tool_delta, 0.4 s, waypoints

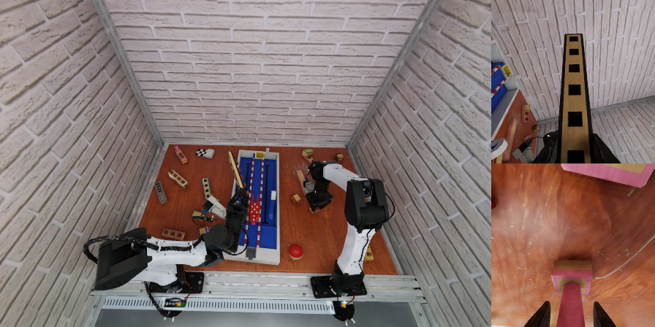R 341 853 420, 8 97 -24, 94 0 34, 37. L -11 611 360, 20 -14 97, 9 -98 -17, 31. Camera 890, 1 78 63, 100 -1 0

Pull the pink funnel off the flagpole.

R494500470500499500502 L500500500500500500469
